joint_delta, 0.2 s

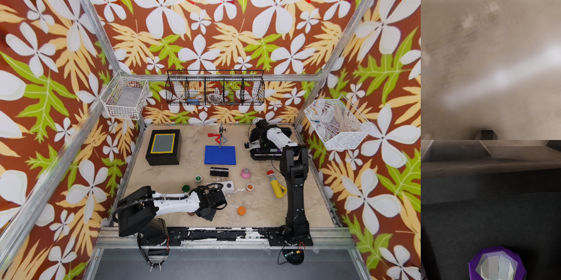R joints 7 135 114 -59 12 -81, 497 -271 24, 18 -17 -97, 98 -1 18, 35. L joints -67 85 43 -42 -4 -40, 106 90 14, 9 -5 -99, -44 -90 1, 14. Camera -125 60 896, 63 1 -78, 0 -100 -1

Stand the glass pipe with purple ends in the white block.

R500501504496501505475 L499493544447505576495
